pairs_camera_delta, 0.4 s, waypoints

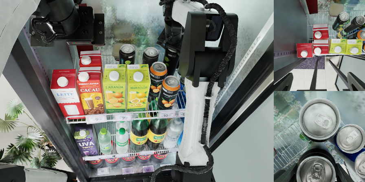R 149 -168 792, 17 32 93, 83 46 -31, 66. L -140 -113 439, -9 14 99, 99 -4 10, 94. Camera 654, 6 -62 -79

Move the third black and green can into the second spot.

R: position x=+2 y=-35 z=-48 rotation rx=+6.5 ry=-4.9 rz=-8.2 grip=-20 | L: position x=+0 y=+0 z=+0 rotation rx=+0.0 ry=+0.0 rz=+0.1
